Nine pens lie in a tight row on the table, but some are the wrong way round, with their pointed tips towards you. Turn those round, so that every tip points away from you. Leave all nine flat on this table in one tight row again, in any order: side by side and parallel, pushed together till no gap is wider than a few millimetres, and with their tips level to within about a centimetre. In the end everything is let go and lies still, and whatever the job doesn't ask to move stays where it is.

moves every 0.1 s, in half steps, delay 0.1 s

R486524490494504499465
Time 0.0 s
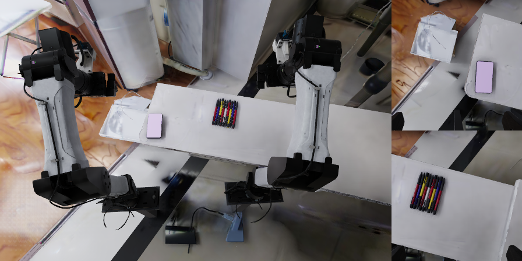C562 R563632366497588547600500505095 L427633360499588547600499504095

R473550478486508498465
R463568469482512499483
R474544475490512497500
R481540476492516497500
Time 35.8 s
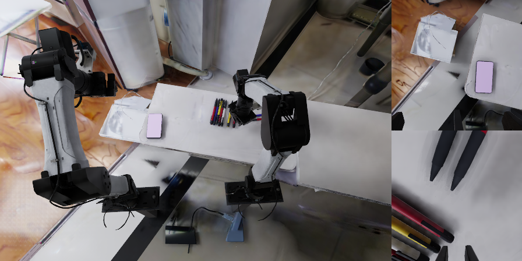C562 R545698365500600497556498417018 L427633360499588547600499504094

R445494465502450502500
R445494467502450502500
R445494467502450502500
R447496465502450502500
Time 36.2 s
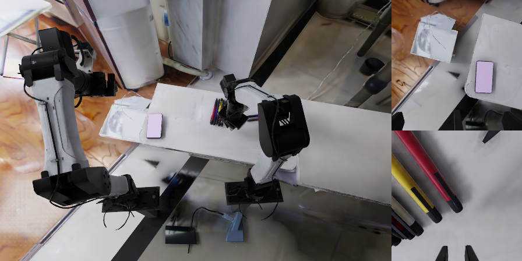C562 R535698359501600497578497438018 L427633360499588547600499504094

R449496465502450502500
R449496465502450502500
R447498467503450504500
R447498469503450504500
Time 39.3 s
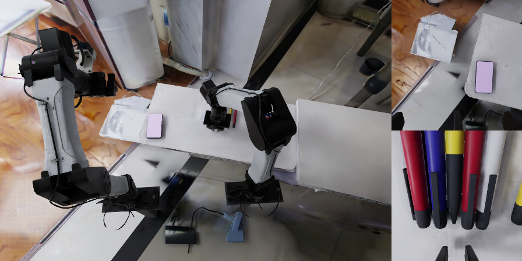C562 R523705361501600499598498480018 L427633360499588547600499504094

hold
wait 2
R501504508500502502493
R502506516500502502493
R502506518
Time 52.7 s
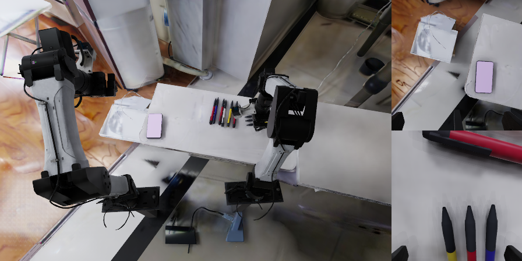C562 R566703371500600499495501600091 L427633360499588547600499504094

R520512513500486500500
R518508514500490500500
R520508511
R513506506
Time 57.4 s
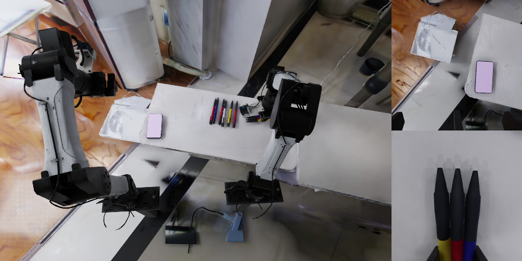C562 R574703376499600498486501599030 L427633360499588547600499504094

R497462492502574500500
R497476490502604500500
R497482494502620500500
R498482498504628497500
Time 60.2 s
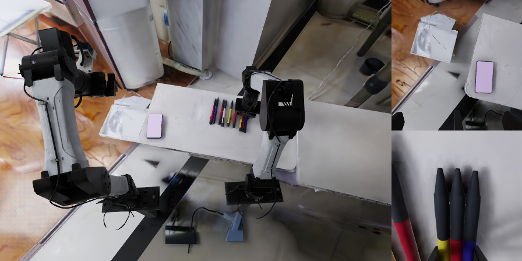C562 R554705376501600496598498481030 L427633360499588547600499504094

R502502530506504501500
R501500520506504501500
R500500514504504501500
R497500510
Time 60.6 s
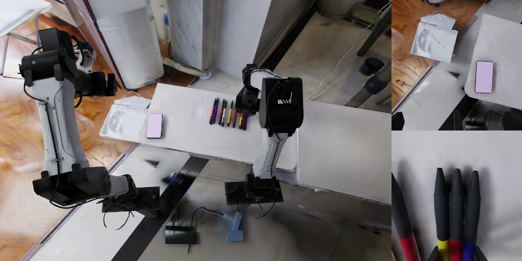C562 R555706379501600497598499480030 L427633360499588547600499504094

R497500510
R497500508
R497500508
R497500508
R497500508
R497500508
R497500508
R497500508
R499500508
R499500506
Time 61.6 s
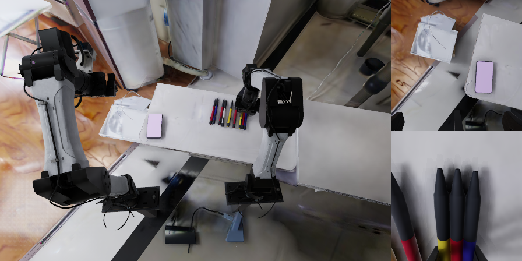C562 R555706380500600498598499479030 L427633360499588547600499504094

hold
hold
hold
R500498502502500500514
R500498502502500500510
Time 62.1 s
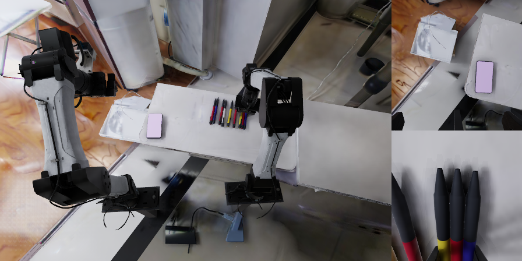C562 R555706380500600498598499479034 L427633360499588547600499504094

R500498500502500500505
hold
hold
hold
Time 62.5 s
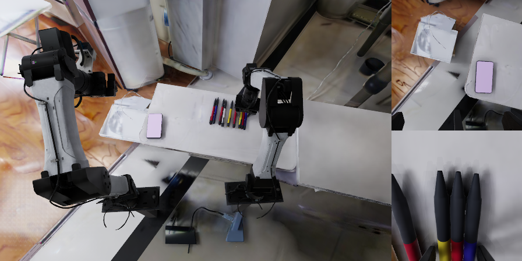C562 R555706381500600499598500479040 L427633360499588547600499504094

hold
R500482498
R499466496
R500450498
R500436498
R502444498502456500535
R501460492500412500535
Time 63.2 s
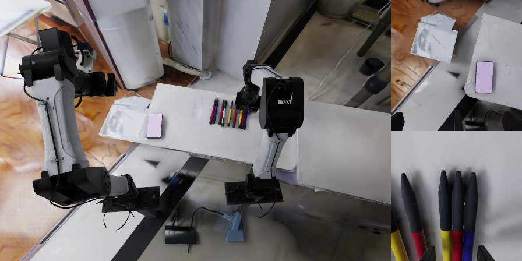C562 R555702382500600499598500480048 L427633360499588547600499504094

R500476488498374498518
R501484490498354498500
R501484494500344500500
R501484496502340500500
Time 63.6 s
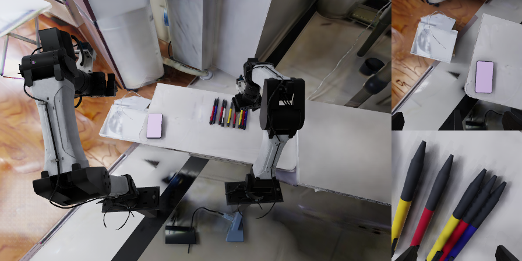C562 R555700381500600498595500532074 L427633360499588547600499504094

R520486483502366500500
R538490470502394500500
R553494458502418500500
R556498454502428500500
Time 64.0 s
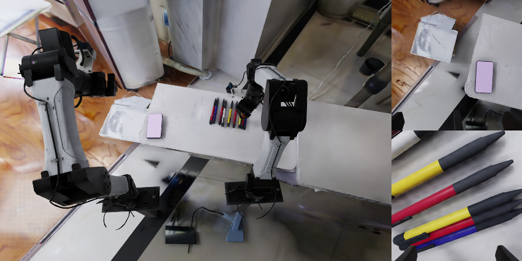C562 R560700378500600498557501582074 L427633360499588547600499504094

R553502458502432500500
R551504461502434500500
R531516477502444500500
R511526492502452500500
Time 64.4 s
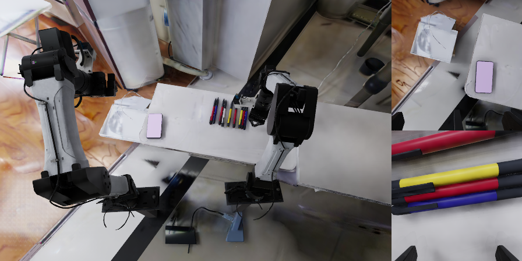C562 R568701372499600498534502594074 L427633360499588547600499504094

R498520500502466498500
R487518506500476498500
R479520507498484498500
R477522507496490501500
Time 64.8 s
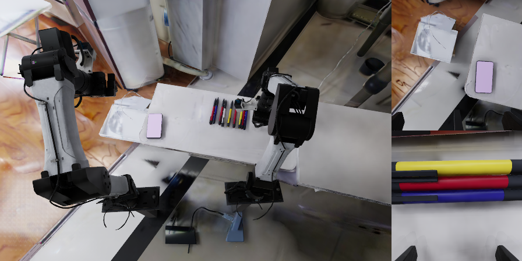C562 R568703374500600501523499597074 L427633360499588547600499504094

R484516504496492501500
R486510504
R485506508
R481506511
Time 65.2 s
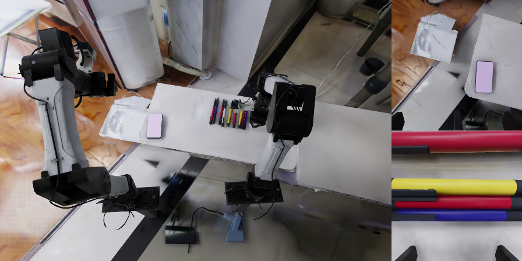C562 R566705375500600501520499598074 L427633360499588547600499504094

R482506513
R483506510
R487504506
R490504501
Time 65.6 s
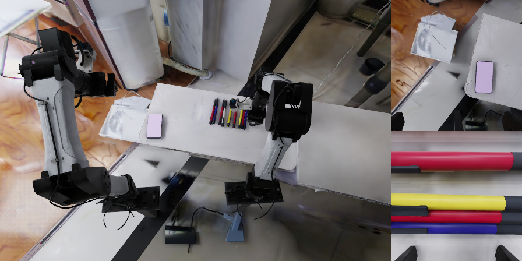C562 R564706377500600501519499598074 L427633360499588547600499504094

R494504499
R496504499
R496504499
R496502499
R494502499
R496502499
R495504497
R495502497
R495504497
R495504497
R495504497
R495504497
R495504497
R495502497
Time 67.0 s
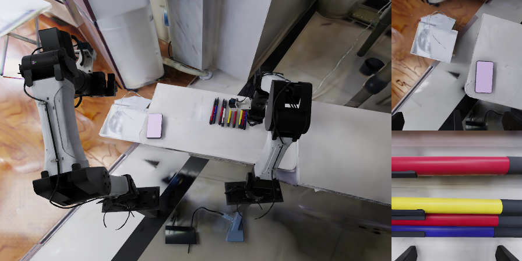C562 R564706377500600501520499598074 L427633360499588547600499504094

R496500499
R495500497
R497500496
R497500496
R499500496
R499500496
R499500496
R499500496
R499500496
R488500498
R476500499
R466500503
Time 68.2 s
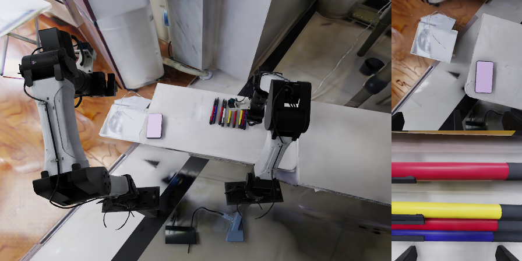C562 R563706377500600501519499598074 L427633360499588547600499504094

R464500503
R466500503
R468500502
R466500503
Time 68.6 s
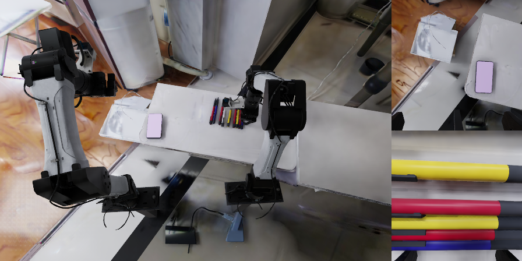C562 R557706379500600501517499598074 L427633360499588547600499504094

R466500503
R478500501
R480500501
R482502500
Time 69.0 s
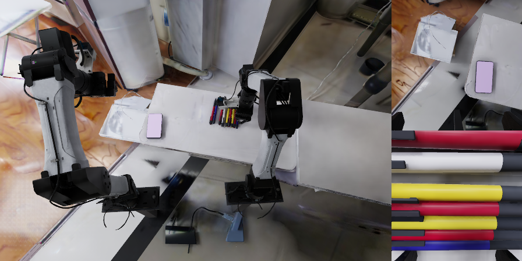C562 R552706380500600500518500598074 L427633360499588547600499504094

R478500501
R484500500
R486500498
R486502500
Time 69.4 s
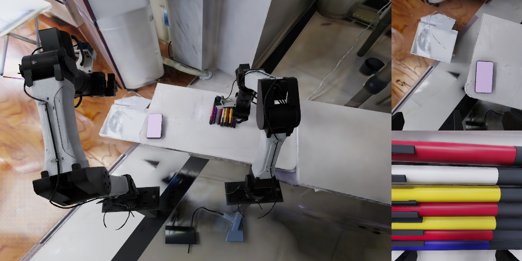C562 R549706380500600500518500598074 L427633360499588547600499504094

R482502500
R480500501
R484500500
R490500499
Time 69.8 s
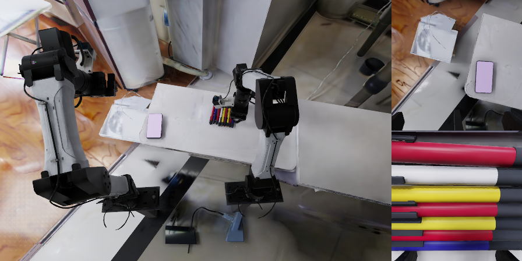C562 R547706381500600500518500598074 L427633360499588547600499504094

R495502497
R497502496
R497500496
R497500496
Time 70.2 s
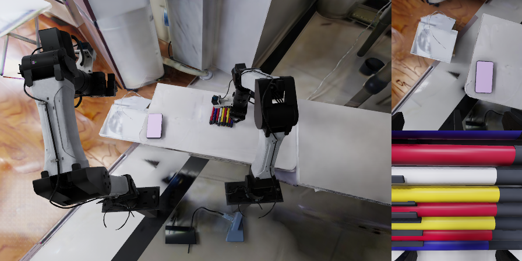C562 R546706381500600500519500598074 L427633360499588547600499504094

R497500496
R497500496
R497502496
R497500496
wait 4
R509494495
R519488493
R525460492
R527432494
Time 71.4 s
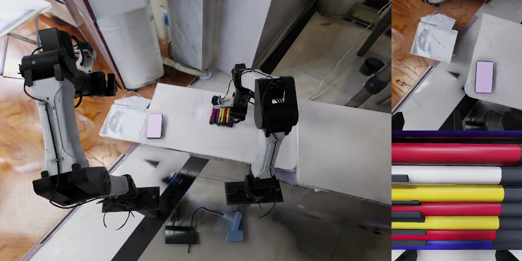C562 R547706380500600499519501598074 L427633360499588547600499504094

R512402502
R491384511
R477382509
R470388500
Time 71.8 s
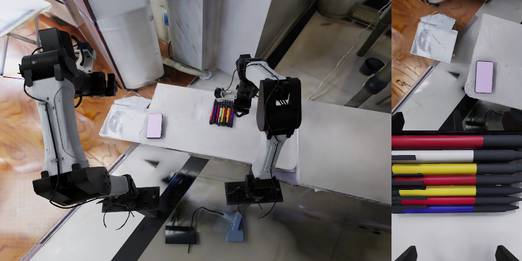C562 R548694383500600500520500598074 L427633360499588547600499504094

R469392492
R473392492
R484426486494504499500
R495464478492504499500
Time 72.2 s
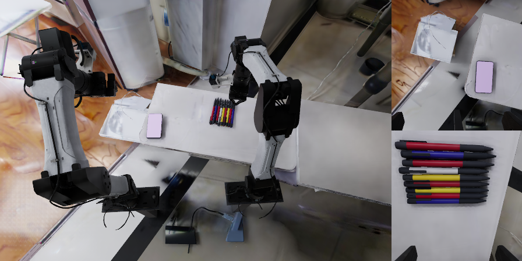C562 R542677386499600504518496598074 L427633360499588547600499504094

R505498475490504497500
R505504481492502499500
R505504489
R503504494
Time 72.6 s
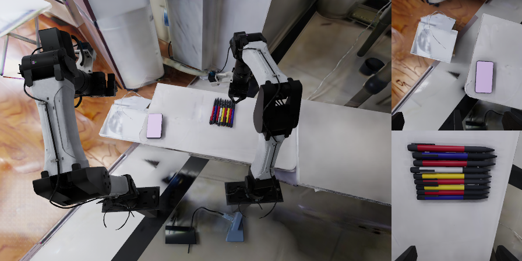C562 R542674384500600501519499598074 L427633360499588547600499504094

R503504495
R503504495
R503504495
R503504495
R503504495
R503504495
R503504495
R503504495
R504502497
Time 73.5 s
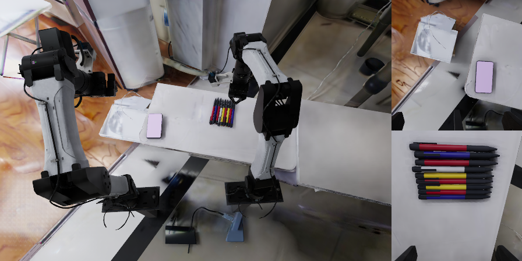C562 R542674384500600500519500598074 L427633360499588547600499504094

hold
hold
hold
hold
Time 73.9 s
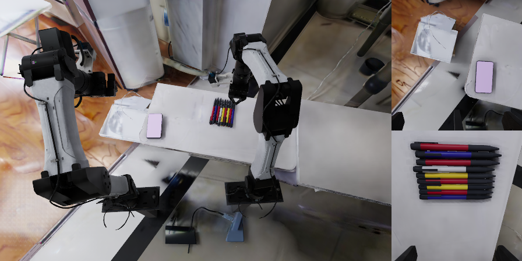C562 R542674383500600499519501598074 L427633360499588547600499504094

hold
hold
hold
hold
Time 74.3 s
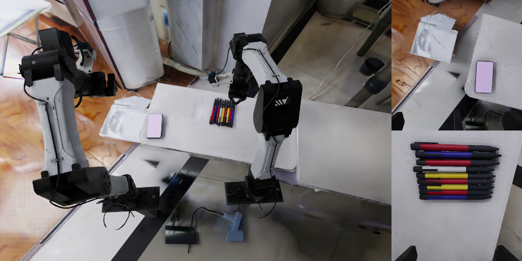C562 R542674383500600499519501598074 L427633360499588547600499504094

hold
hold
hold
hold
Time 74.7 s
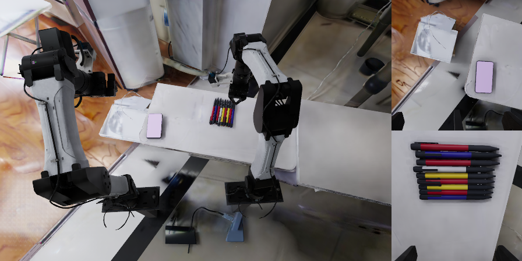C562 R542674383500600499519501598074 L427633360499588547600499504094

done
